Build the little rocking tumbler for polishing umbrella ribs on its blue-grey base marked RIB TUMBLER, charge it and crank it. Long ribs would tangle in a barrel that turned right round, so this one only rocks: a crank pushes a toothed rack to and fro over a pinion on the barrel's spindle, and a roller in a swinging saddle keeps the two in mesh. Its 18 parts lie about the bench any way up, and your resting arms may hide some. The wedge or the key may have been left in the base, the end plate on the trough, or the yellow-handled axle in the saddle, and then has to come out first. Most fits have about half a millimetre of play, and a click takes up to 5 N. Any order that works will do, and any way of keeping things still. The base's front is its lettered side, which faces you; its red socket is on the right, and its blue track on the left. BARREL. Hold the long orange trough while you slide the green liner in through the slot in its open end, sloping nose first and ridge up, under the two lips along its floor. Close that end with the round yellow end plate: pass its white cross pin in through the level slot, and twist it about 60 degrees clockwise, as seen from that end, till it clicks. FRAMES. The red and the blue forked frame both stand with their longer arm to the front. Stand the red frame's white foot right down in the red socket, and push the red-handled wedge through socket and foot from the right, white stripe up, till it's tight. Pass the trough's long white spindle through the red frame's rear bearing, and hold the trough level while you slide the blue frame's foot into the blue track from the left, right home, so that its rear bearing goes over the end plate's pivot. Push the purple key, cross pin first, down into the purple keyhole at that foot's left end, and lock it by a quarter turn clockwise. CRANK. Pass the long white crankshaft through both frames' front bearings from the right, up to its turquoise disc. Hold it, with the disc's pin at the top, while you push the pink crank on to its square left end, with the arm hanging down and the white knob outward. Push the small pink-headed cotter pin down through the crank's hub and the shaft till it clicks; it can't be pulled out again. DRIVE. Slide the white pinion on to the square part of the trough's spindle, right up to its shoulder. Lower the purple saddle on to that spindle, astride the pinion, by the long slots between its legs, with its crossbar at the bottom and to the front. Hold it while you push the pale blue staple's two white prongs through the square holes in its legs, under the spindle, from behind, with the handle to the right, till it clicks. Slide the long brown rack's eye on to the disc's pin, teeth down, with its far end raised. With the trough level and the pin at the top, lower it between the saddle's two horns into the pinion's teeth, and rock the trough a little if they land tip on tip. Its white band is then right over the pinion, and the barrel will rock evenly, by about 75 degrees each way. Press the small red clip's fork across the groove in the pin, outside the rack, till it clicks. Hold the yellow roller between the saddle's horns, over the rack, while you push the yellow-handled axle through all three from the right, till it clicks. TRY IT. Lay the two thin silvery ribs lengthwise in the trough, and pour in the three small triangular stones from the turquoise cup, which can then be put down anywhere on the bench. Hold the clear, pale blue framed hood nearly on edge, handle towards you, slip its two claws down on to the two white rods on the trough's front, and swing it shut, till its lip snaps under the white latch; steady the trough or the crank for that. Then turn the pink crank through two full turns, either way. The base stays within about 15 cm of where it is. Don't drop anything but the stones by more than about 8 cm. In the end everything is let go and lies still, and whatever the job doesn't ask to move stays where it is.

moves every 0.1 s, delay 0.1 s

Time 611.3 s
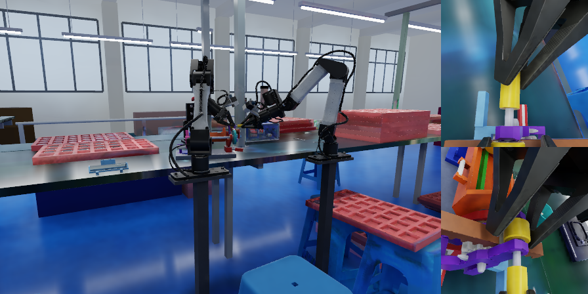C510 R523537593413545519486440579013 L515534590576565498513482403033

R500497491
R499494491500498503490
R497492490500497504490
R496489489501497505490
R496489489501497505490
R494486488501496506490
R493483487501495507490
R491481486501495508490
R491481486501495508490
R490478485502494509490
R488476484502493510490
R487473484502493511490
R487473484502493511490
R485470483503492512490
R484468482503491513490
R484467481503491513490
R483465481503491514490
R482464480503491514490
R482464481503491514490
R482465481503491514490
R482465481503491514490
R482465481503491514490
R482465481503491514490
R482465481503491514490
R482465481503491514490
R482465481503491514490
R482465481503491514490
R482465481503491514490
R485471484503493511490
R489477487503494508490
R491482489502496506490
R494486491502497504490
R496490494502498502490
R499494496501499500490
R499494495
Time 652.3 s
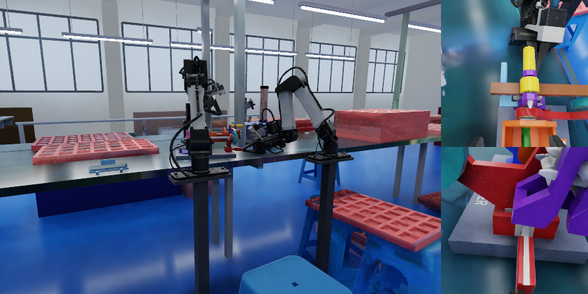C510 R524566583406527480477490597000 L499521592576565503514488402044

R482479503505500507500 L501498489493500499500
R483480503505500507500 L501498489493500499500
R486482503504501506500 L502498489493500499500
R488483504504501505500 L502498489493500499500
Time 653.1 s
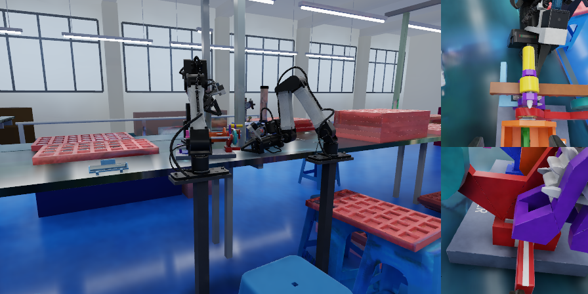C510 R522565582406526480476488596000 L499521592576565503514488402044

R492485504503501505500 L502498488493500499500
R492486503503500505500 L502498488493500499500
R493486503503500505500 L501498489493500499500
R493486502503500505500 L502498488493500499500
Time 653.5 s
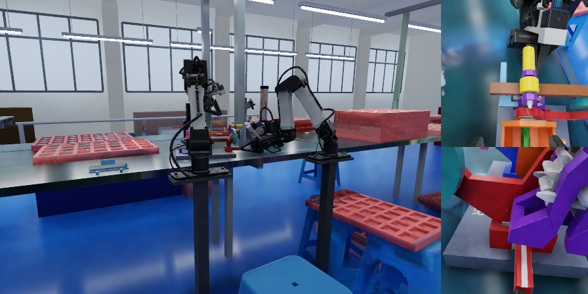C510 R521564583405526481477489597000 L499521592576565503514489402044

R493486502503500505500 L502498488493500499500
R493486502504499505500 L502500487493500498500
R493486502504499505500 L502500487493500498500
R493487502504499505500 L502500488493500498500
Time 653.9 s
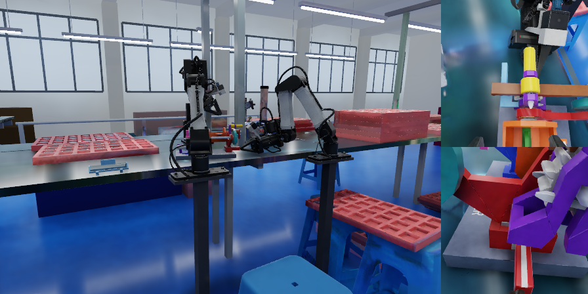C510 R521564583405526481477490597000 L499520593576565504514489402044

R493487502504499505500 L502500487493501499500
R493487502504499505500 L502500487493500499500
R493487502504499505500 L502500487492500498500
R493487502504499505500 L502500488492500498500
R493487502504499505500 L502499488492500499500
R493487502504499505500 L502499488493500499500
R493487502504499505500 L502499488492500499500
R493487502504499505500 L502499488493500499500
R493487502504499505500 L502499488493500499500
R493486502504499506500 L502499488493500499500
R492487502504499505500 L502499488493500499500
R492487503504500505500 L502499488493500499500
R492487503504500505500 L502499488493500499500
R491487502504500505500 L502500488493500499500
R491487502504499506500 L502499488493500499500
R491486502504499506500 L502499488493500499500
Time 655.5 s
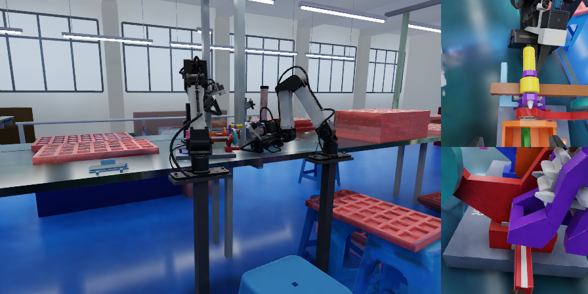C510 R521564583405526481477490597000 L499521592576565503514488402044

R491486502504499506500 L502498489493500499500
R491486502504499506500 L502498489493500499500
R491486502504499506500 L501498489493500499500
R491486502504499506500 L501498489493500499500
R491486502504499506500 L502498489493500499500
R491486502504499506500 L502498488493500499500
R491486502504499506500 L502498489493500499500
R491486502504499506500 L501498489493500499500
R491486502504499506500 L501498489493500499500
R491486502504499506500 L502498489493500499500
R491486502504499506500 L502498488493500499500
R491486502504499506500 L502498488493500499500
R491486502504499506500 L501499488493500499500
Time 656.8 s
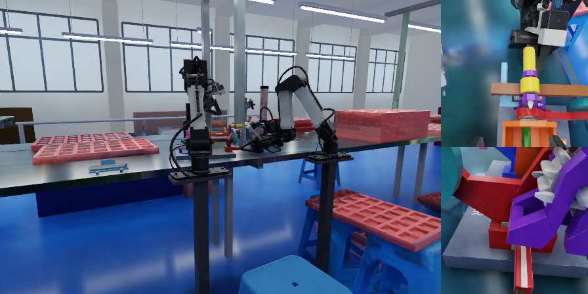C510 R521564583405526481478490597000 L499520593576565504514489402044

R491486502505499506500 L502499488493500499500
R491486502505499506500 L502499488493500499500
R491486502504499506500 L502499488493500499500
R491486502504499506500 L501499488493500499500
R491486502505499506500 L502499488493500499500
R491486502505499506500 L502499488493500499500
R491486502504499506500 L502499488493500499500
R491486502505499506500 L501499488493500499500
R491486502505499506500 L502499488493500499500
R491486502504499506500 L502499488493500499500
R491486502505499506500 L502499488493500499500
R491486502505499506500 L501499488493500499500
R500495500502499502500 L494498496495496502480
R510503498500498499500 L487497504497492505480
R521502499499498498500 L476491503494485509489
R533502501498498497500 L466486502493480512500
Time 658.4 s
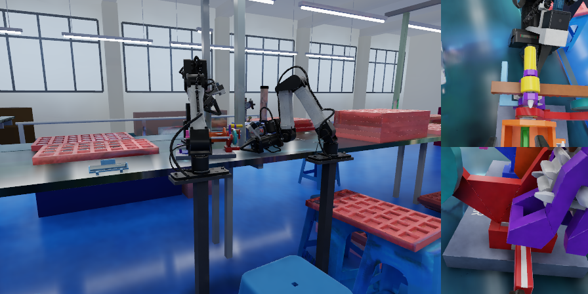C510 R522564583405526481478490597000 L497520593574567505519486403025

R542502509493502494500 L461484499492477513500
R547508514487507488500 L461482495491476513500
R539509517481510485519 L463482492491476512500
R532509517477512483519 L464485491490476511500
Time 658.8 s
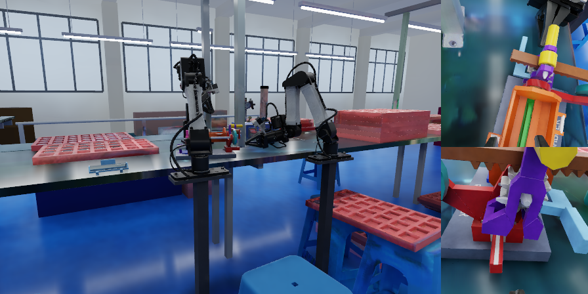C510 R530557592404525490487491599004 L487517594565575514541480411025

R527513517474514482514 L464489488489475511500
R525519520471517481500 L464491487489475510500
R523522526471520482500 L465492485489475510500
R523523529472521483500 L465493484488475510500
